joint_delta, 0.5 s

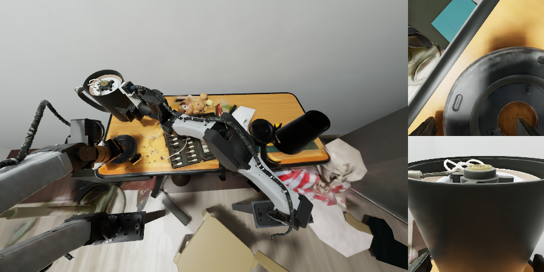R joints 49 156 120 34 -13 0, 452 277 114, 47 88 -5, 88 -47 0, 93. L joints 3 78 32 -23 -13 -30, 261 349 18, 34 24 -91, 58 -82 0, 72. Camera 55 4 562, 44 -7 -90, -8 -100 4

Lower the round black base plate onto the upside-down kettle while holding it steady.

R501502501494504500500 L500500500500500500495
